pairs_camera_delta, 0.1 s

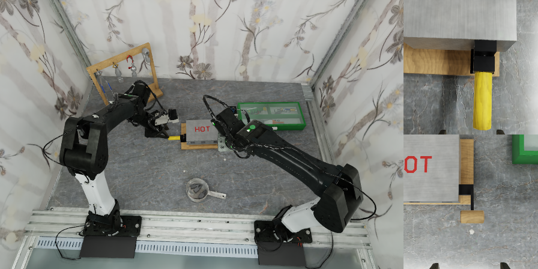R 101 25 842, -4 3 100, 100 -4 4, 45. L -148 -9 957, 55 41 73, 8 84 -53, 36. Camera 903, 1 -53 -85

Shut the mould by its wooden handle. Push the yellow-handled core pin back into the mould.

R: position x=+0 y=+0 z=+0 grip=+1 | L: position x=-7 y=-8 z=-29 rotation rx=+1.0 ry=+1.4 rz=+1.0 grip=+1
